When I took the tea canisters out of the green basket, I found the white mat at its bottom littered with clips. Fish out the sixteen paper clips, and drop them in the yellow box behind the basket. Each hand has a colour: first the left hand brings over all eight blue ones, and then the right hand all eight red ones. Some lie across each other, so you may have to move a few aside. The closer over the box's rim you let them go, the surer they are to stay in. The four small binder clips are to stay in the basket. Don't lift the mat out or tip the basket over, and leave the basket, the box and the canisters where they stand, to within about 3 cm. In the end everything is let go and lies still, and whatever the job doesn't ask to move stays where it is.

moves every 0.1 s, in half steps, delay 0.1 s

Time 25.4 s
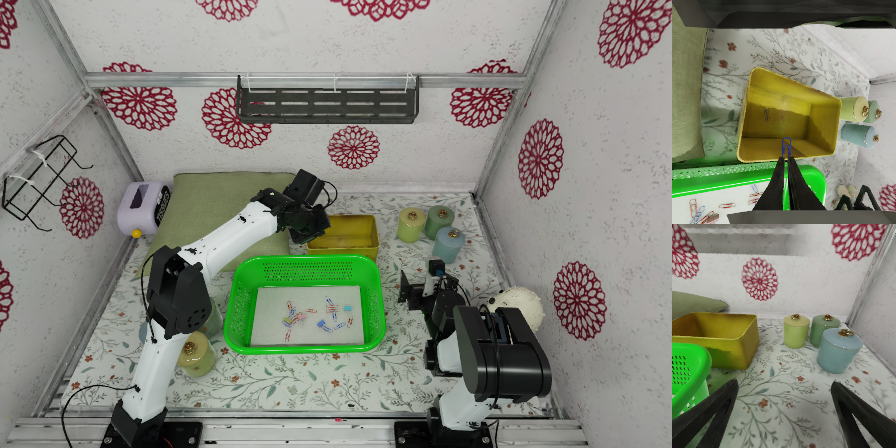C549 R553688374492518598600499508093 L490682403535581547587453517006

L526514552522502492517
L522506537517502494517
L517506528511502496514
L514510520508500499500
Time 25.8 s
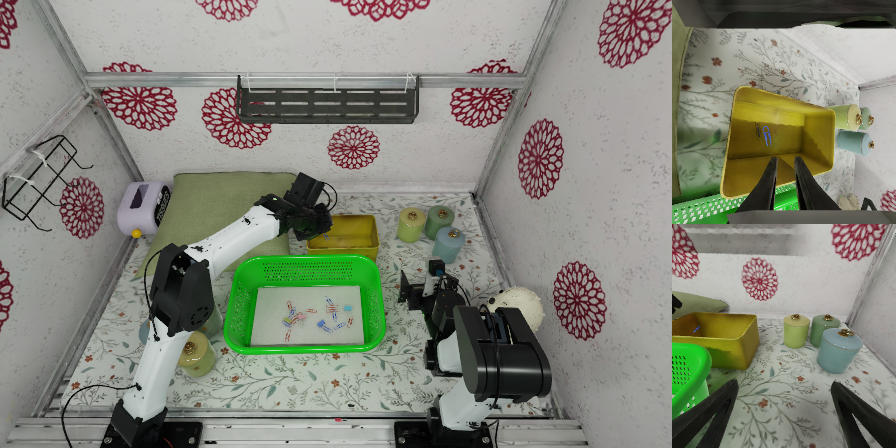C549 R553688374492518598600499508093 L492682407538577552585449513021

L511514519506500500500
L511514519506500500500
L510512515
L509502512
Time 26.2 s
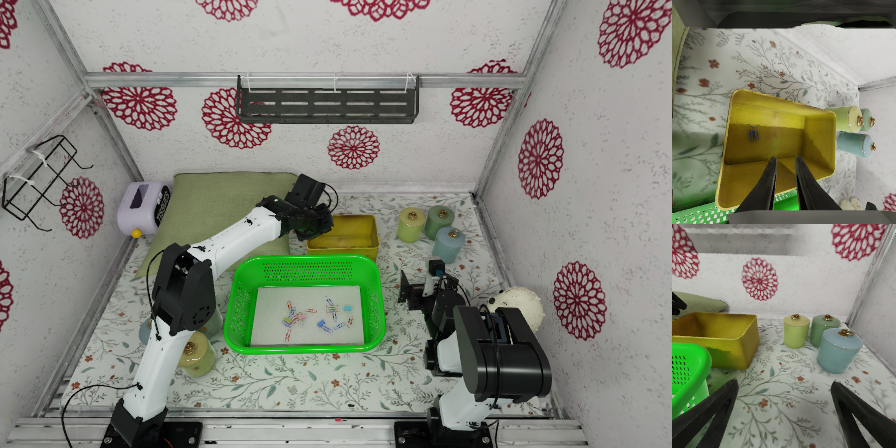C549 R553688374492518598600499508093 L493686408537577552586450512022

L507490506
L504486505
L504488500
L502490499
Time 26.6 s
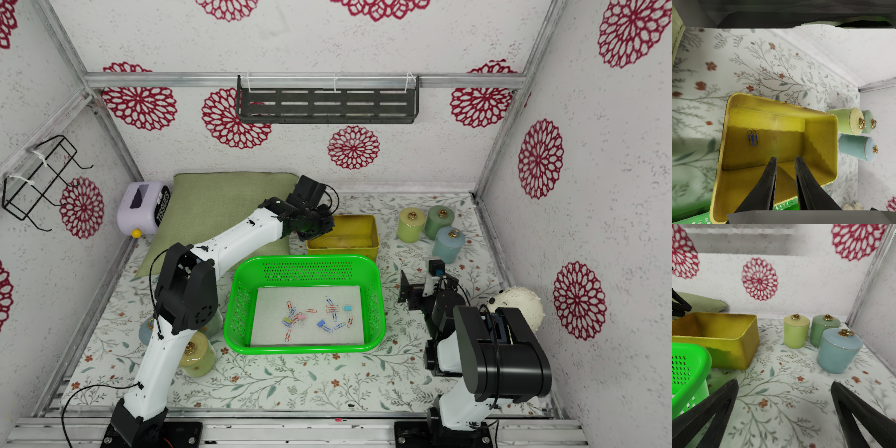C549 R553688374492518598600499508093 L493685410538575554585449511022

L501494497
L501496497
L501498497
hold
hold
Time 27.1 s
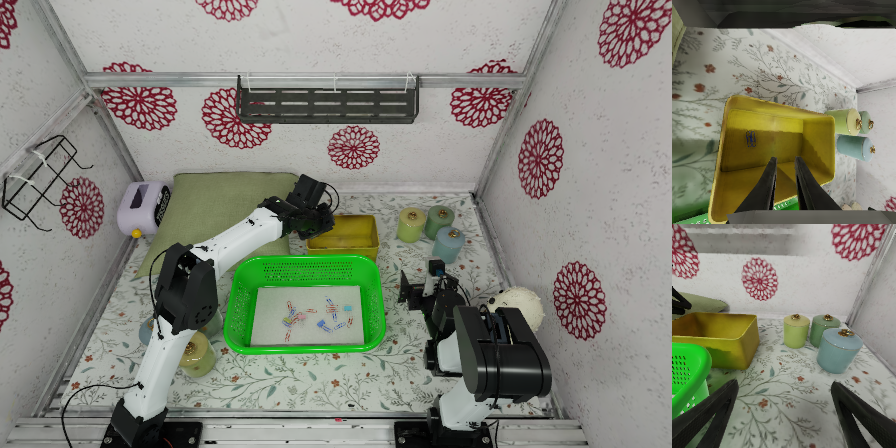C549 R553688374492518598600499508093 L493684410538575554585449511022

hold
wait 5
L500488487496500500500
L500474478493498498500
L501452440480494499500
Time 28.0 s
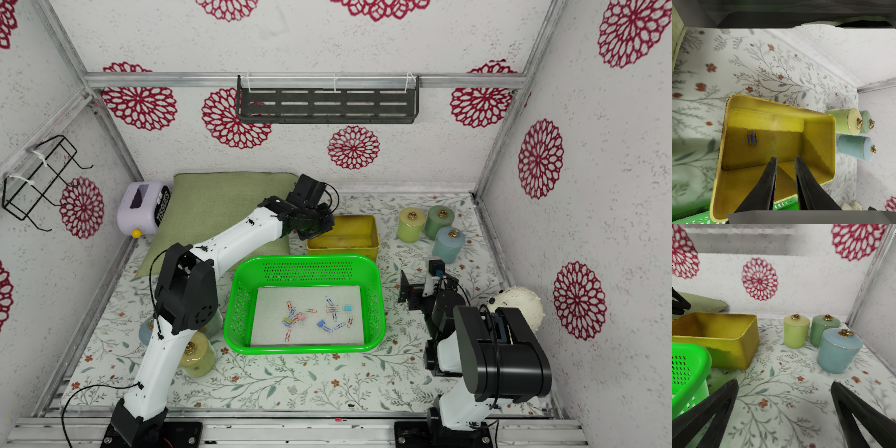C549 R553688374492518598600499508093 L493684409537576553586450512022

L500432404469488497500
L503446360454482498500
L503460332447476501500
L501500325441472507500
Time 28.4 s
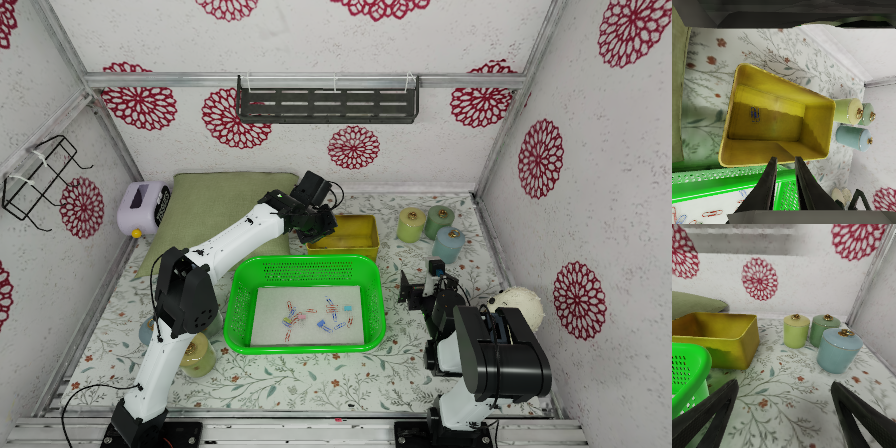C549 R553688374492518598600499508093 L495679394533584542585454525022

L496540331437468515500
L488568336436462524500
L477580336437458530500
L469592337441458537500
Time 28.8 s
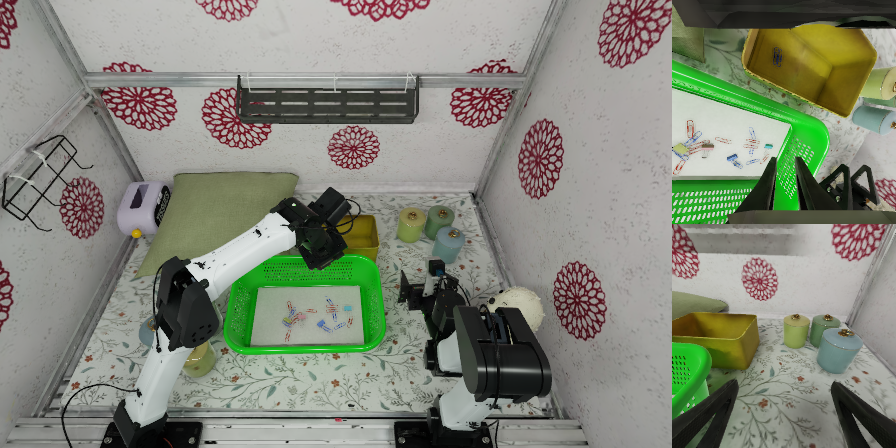C549 R553688374492518598600499508093 L498683371523595523583469546022

L461606338445458542500
L463624367459466534500
L466638397471474526500
L475610439484480514500
